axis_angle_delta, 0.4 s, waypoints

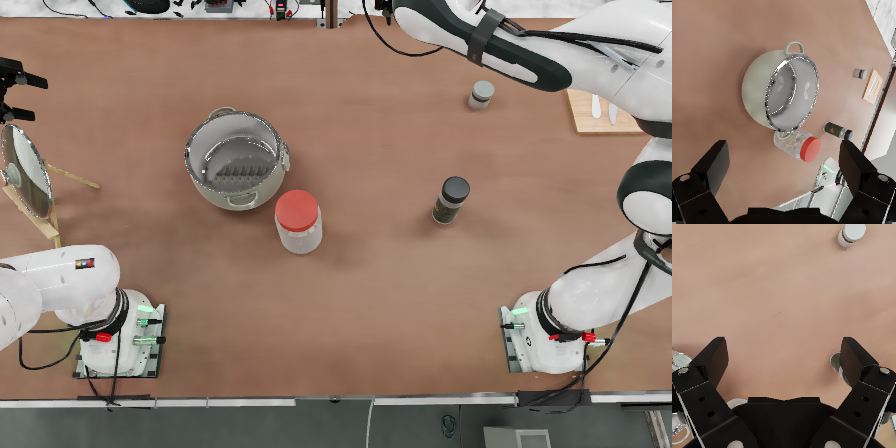R 485 -157 475, 29 -12 -95, -32 -95 2, 88. L 359 591 401, 22 -68 -70, 31 -63 71, 88. Camera -223 -5 1148, 39 0 -92, 0 -100 0

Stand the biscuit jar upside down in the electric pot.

right position: -5.6 14.4 -5.0; rotation: -0.05 -0.83 -0.56 12.8; gripper: 8.8
left position: 4.2 -14.0 5.6; rotation: 0.44 0.43 -0.79 20.0; gripper: 8.8
